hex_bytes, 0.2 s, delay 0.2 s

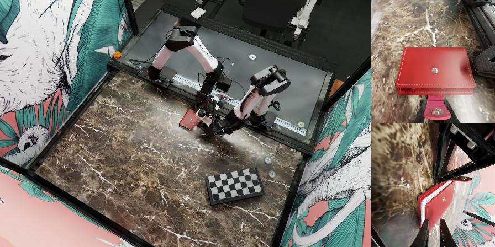R 56 1114 653, -42 57 -71, -27 -82 -50, 15. L 69 1137 574, -70 58 41, 50 -1 87, 21. Camera 1150, 0 89 45, 100 1 0

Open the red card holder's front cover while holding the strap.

7EE7E8821800800800D49800800800800800800D80
